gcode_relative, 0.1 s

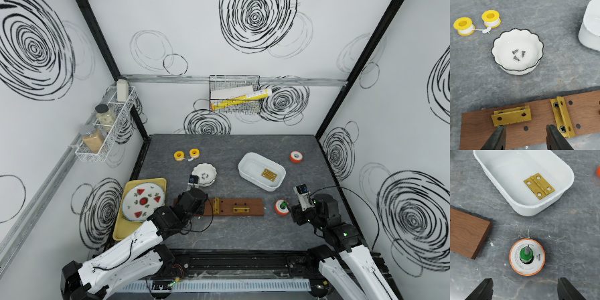R 206 -239 151, 69 26 -67, 35 -94 1, 59. L 229 178 182, 76 -11 -64, -14 -99 0, 37. Camera -122 74 900, 64 -2 -77, 0 -100 2

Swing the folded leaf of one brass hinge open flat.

T1 G91 G1 X-2.2 Y1.7 Z-1.5 A0.0 B0.4 C0.4 S58.1
T2 G91 G1 X-6.4 Y-8.4 Z0.0 A0.2 B1.4 C-1.0 S37.1
